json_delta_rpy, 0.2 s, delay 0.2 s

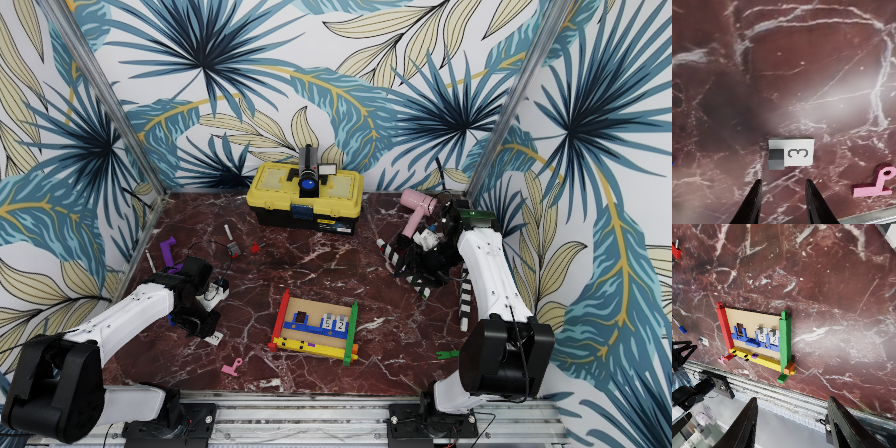R 273 -245 204, 4 49 -87, -16 -86 -49, 48. L 202 263 52, 2 -1 -100, -40 -92 0, 30. Camera -109 -63 898, 62 -1 -79, 0 -100 2

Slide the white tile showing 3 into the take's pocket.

{"right": {"grip": 0.53}, "left": {"position": {"x": 0.0, "y": 0.1, "z": -0.5}, "rotation": {"roll": 0.0, "pitch": 0.2, "yaw": 0.1}, "grip": 0.32}}
